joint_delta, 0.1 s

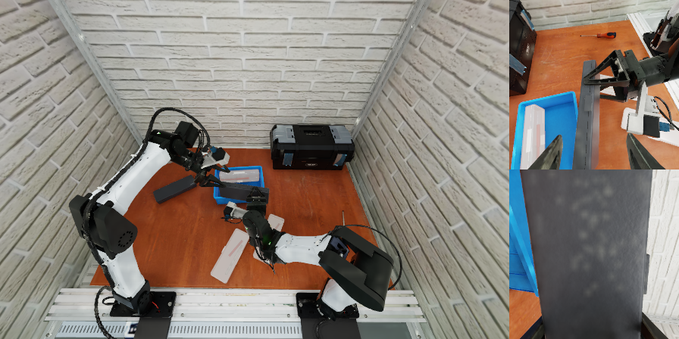R joints 55 92 35 43 50 -78, 333 -63 168, 98 6 -17, 17 0 98, 68. L joints -19 111 112 -74 52 70, 345 45 266, -9 -80 -59, -99 13 -2, 60. Camera -48 -57 800, 63 0 -78, 0 -100 1

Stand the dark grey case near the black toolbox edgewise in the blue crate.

R515543484703493392460 L476508492546484450501
